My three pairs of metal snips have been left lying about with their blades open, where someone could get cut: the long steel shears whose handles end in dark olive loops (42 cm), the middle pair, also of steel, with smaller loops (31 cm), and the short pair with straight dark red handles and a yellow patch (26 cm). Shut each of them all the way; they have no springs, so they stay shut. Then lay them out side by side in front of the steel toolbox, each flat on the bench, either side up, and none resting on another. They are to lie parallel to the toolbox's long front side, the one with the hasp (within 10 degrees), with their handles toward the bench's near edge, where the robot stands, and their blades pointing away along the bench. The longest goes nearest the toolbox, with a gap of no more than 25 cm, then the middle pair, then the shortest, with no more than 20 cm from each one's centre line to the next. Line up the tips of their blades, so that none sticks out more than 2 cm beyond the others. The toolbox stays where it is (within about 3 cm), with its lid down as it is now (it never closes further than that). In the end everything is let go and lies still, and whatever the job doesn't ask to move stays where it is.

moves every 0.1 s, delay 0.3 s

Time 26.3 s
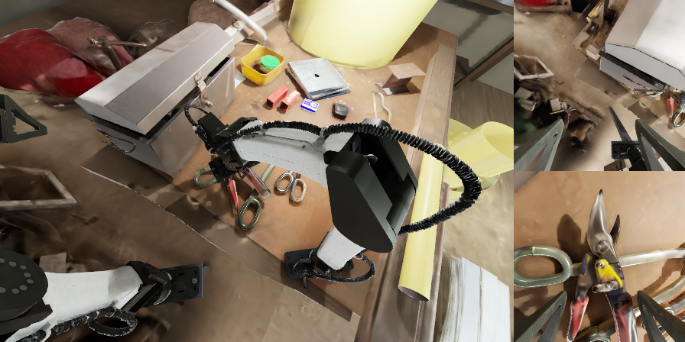C563 R494637320503596529588484544093 L397577300494589544599500512094

R507521501501501495500
R508521500501501495500
R506521498500505495493
R504521496500508495493
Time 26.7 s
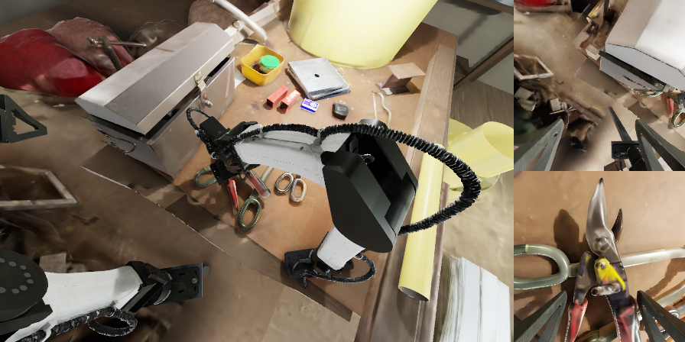C563 R495639319502596529588485544093 L397577300494589544599500512094

R503518496499508496495
R500514494499510497485
R497512493498512499485
R497512493498512499492
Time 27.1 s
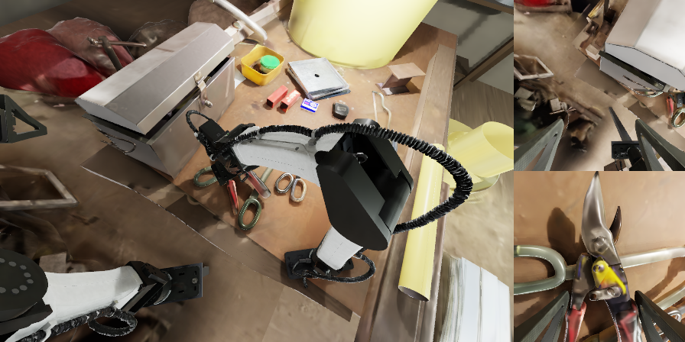C563 R495641319505595530589482542087 L397577300494589544599500512094

R498510494498512499485
R498508493498512498485
R500509493498509498460
R503509495497507497460
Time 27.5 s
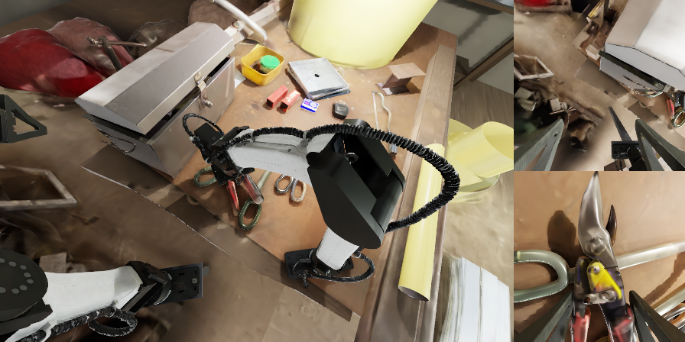C563 R494642318506595530592483535070 L397577300494589544599500512094

R505509496497506497460
R506509497497504496460
R506509497497504496460
R506509497497503496490
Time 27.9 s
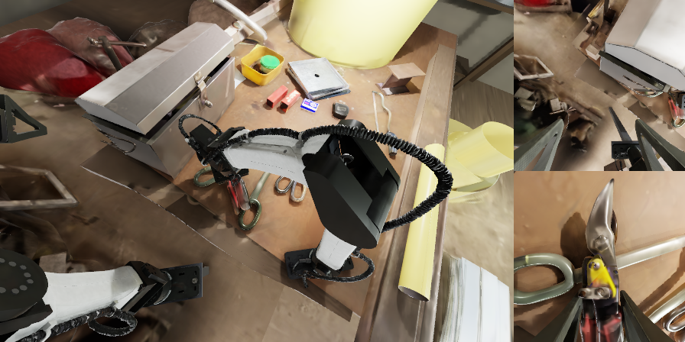C563 R492642317506595530594484530049 L397577300494589544599500512094

R506509497498502496490
R506509497498501496490
R506508497498501496490
R506508497498501496490
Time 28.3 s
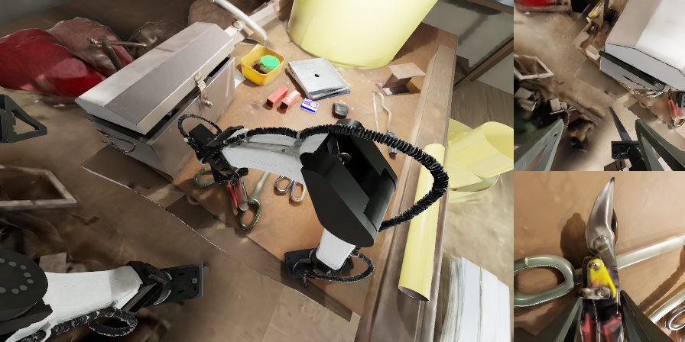C563 R492642318507595530595484527049 L397577300494589544599500512094

R506508497498500497490
R506508497499500497490
R506508497
R506508497499500497490
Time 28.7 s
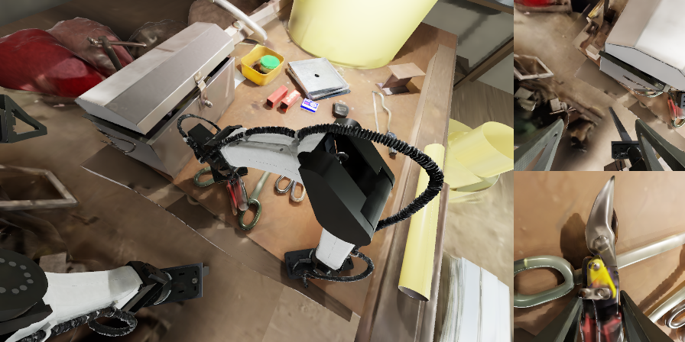C563 R492642317508595529595484526049 L397577300494589544599500512094

R506508497
R506508497
R506508497
R506508497
R504498498
R503488499
R502477499
R500465500
R500455500
R496448503502499503490
R495456504503499504490
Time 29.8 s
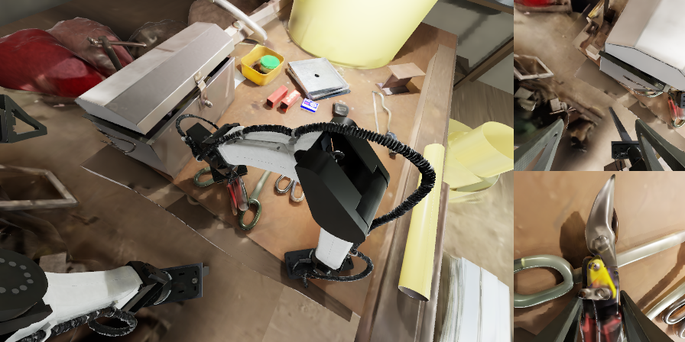C563 R492641317512596526595481526049 L397577300494589544599500512094

R497465503504499504490
R497471502504499505490
R496472503504499505490
R495472504505499506490
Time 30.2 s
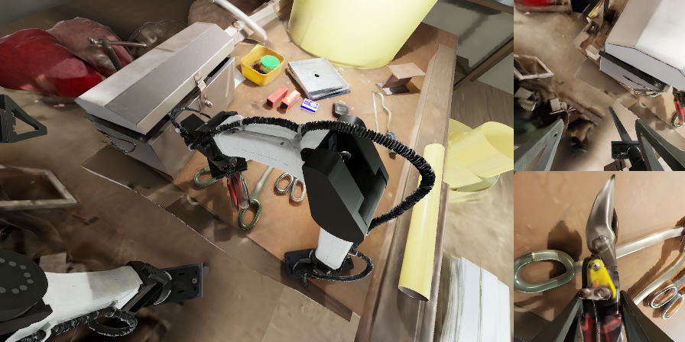C563 R492635317515596524594479527049 L397577300494589544599500512094

R494472505505499506490
R493473505505499507490
R494475505505499506490
R496480503504499505490
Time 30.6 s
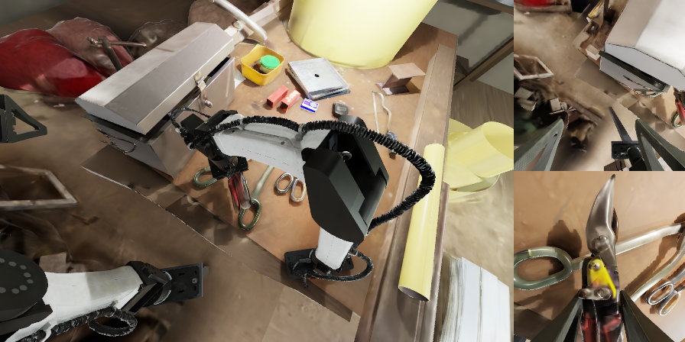C563 R493634316516596523594478527049 L397577300494589544599500512094

R497489502503499503490
hold
R500504500
R500504500
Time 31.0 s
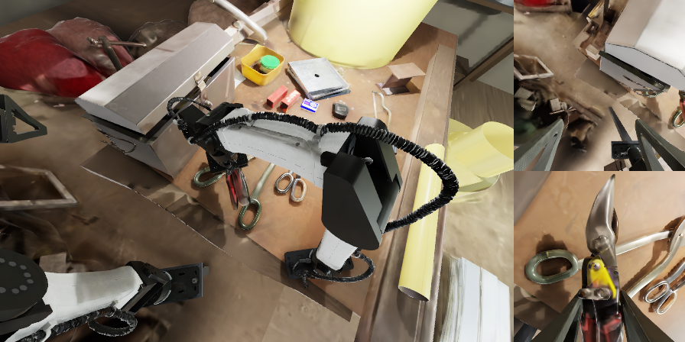C563 R492628317511596527595482526049 L397577300494589544599500512094

R500504500
R500504500
R500504500
R500504500
R500504501
R501504501
R501504501
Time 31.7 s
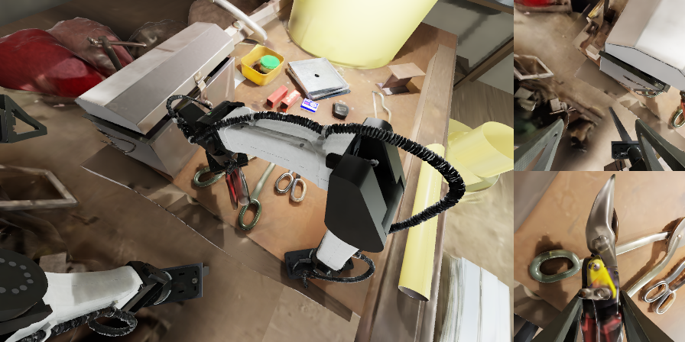C563 R492627317510596528595482527049 L397577300494589544599500512094

R516504503500504500490
R531504504499507501490
R542501506500510502490
R546493511501512505490
R542489512503511507490
R538492511503510508490
R538496509502509507490
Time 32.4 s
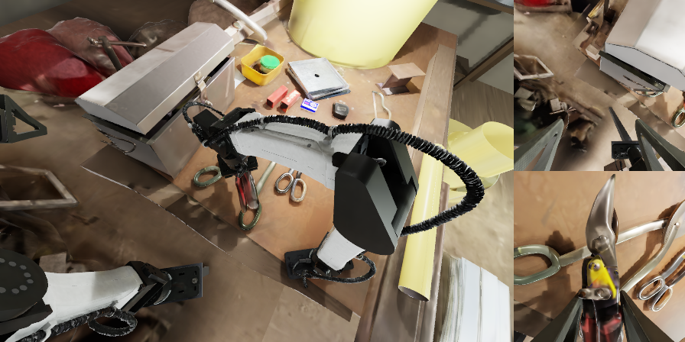C563 R502631317515596524596480521049 L397577300494589544599500512094

R538498508501509507490
R537498508501509508490
R521497506501506508490
R520496507501506508490
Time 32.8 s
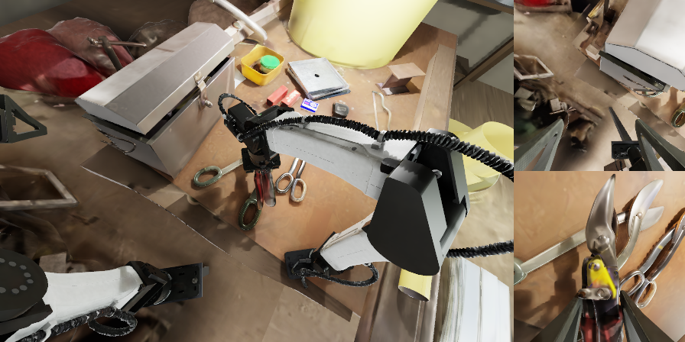C563 R518629319516596525598482509049 L397577300494589544599500512094

R523497508502506508490
R531499507501508508490
R524498506501506507490
R522497507502505507490
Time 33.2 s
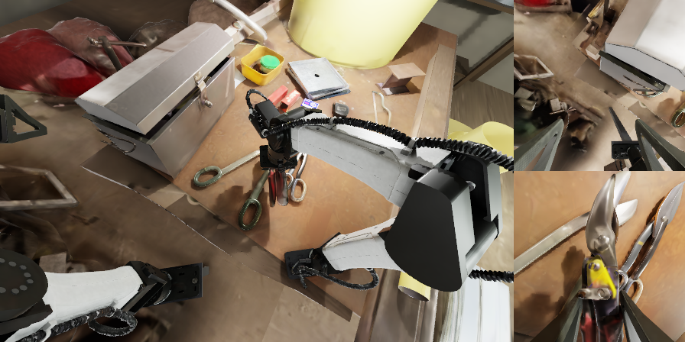C563 R529629320516596524599484500049 L397577300494589544599500512094

R524498508503505508490
R531498508503507509490
R538498510503509508490
R536497512504508508490
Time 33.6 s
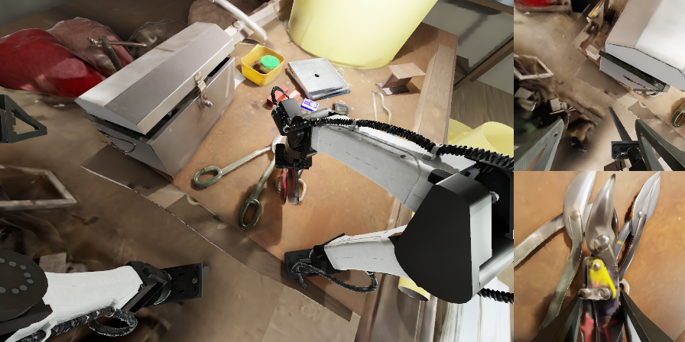C563 R540629321516596522599486491049 L397577300494589544599500512094

R534498512504507508490
R534498513505507508490
R534498513505507508490
R534497514506506508490
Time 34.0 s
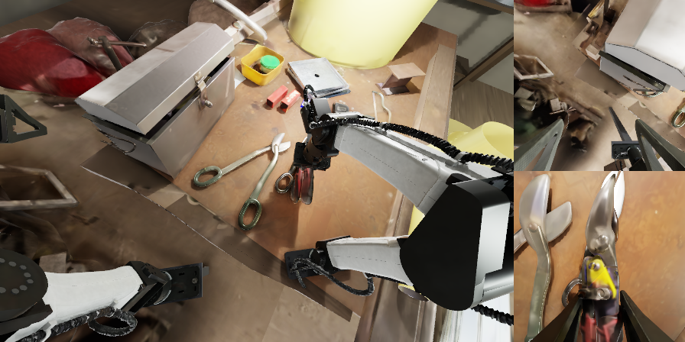C563 R555630322516597520597489478049 L397577300494589544599500512094

R520497512505503507490
R520498514506503507490
R524499516506504507490
R528500518506506507490
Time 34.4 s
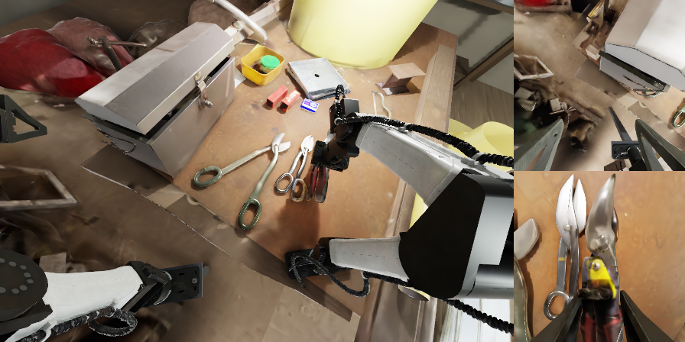C563 R569630322516597520594492467049 L397577300494589544599500512094

R532509519506507506490
R527517521506505506490
R516513522507502506490
R508517521507500505490
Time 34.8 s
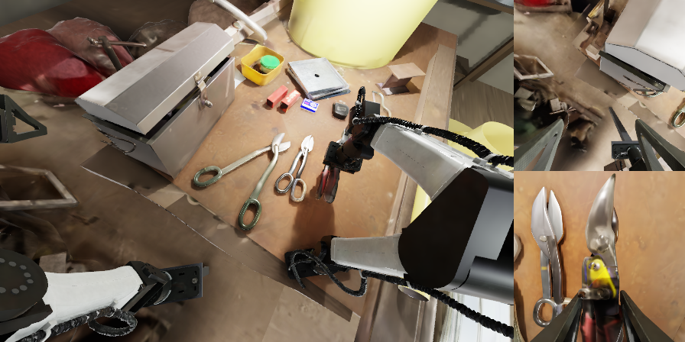C563 R579631322515597519591494460049 L397577300494589544599500512094

R501521518507498505490
R498522514505498505490
R498523511504499505490
R498520512504500505490
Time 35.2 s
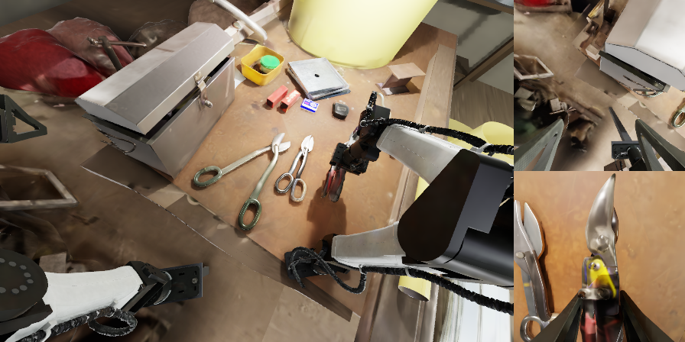C563 R586635324515597521590495456049 L397577300494589544599500512094

R498517513505500505490
R498517512505500505490
R498516511505500505490
R498515510504500505490
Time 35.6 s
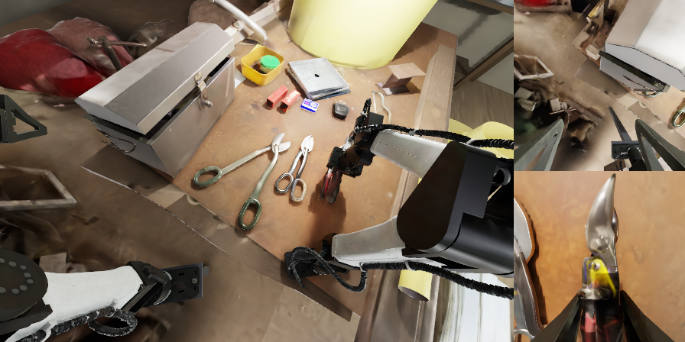C563 R586641324515597520590495457049 L397577300494589544599500512094

R498512510504500505490
R497512510504500505490
R497513510504500505490
R497513509503500505490
